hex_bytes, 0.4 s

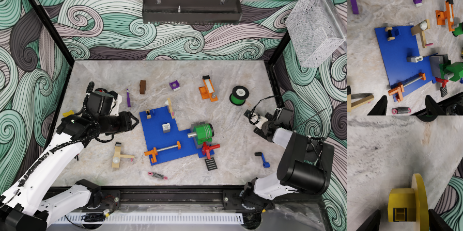R 428 856 424, 17 79 59, 53 -58 62, 61. L -155 689 341, 45 78 43, 87 -50 0, 51. Camera 890, 1 88 48, 100 -1 0

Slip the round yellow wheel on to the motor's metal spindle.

7FC8018048008008005B4800800800800800800749
